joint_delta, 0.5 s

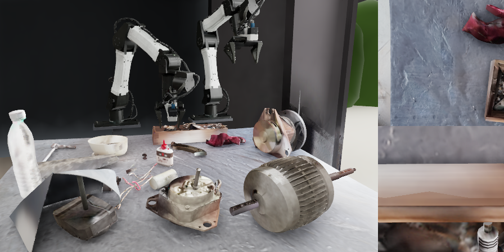R joints 36 106 75 -60 0 40, 268 -39 66, -1 -1 -100, -8 -100 2, 66. L joints 12 77 97 -85 6 12, 272 272 310, 44 -1 -90, -1 -100 1, 94. Camera 1408 -282 369, -93 26 -26, 27 96 0

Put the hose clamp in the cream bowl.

R501507481529498501501
